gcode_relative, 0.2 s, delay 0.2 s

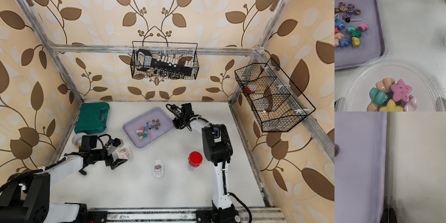R 547 -128 19, 51 41 -75, 62 -78 -1, 0. L 293 170 76, 35 -74 -58, -90 -44 1, 97. Camera -61 -50 850, 64 -3 -77, -1 -100 2

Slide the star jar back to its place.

T2 G91 G1 X0.6 Y-0.9 Z0.3 A0.1 B-0.1 C-0.2 S48.1
